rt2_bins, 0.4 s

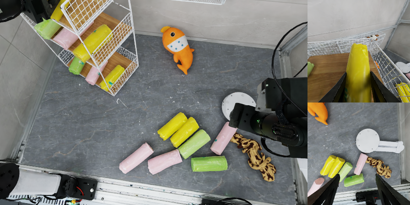R 303 -264 223, 33 -5 -94, -16 -99 -1, 79. L 470 257 468, 83 -50 -26, -52 -85 -3, 45. Camera 150 -3 723, 31 5 -95, 15 -99 0

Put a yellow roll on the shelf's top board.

0 128 128 128 128 128 128 25 128 126 122 127 133 127 80
